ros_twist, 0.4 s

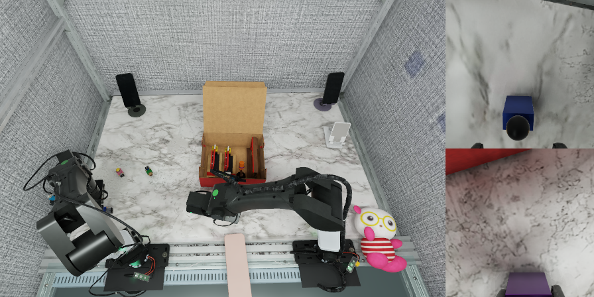R 141 9 27, 32 -11 -94, -32 -95 0, 27. L 153 450 66, -3 16 -99, 98 18 -1, 46. Camera -144 30 856, 55 -1 -84, -2 -100 0

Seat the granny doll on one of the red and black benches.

right_twist: {linear: {x: 0.011, y: -0.001, z: 0.109}, angular: {x: -0.03, y: 0.07, z: 0.26}}
right_gripper: {position: 0.016}
left_twist: {linear: {x: 0.000, y: 0.000, z: 0.000}, angular: {x: 0.00, y: 0.00, z: 0.00}}
left_gripper: {position: 0.047}
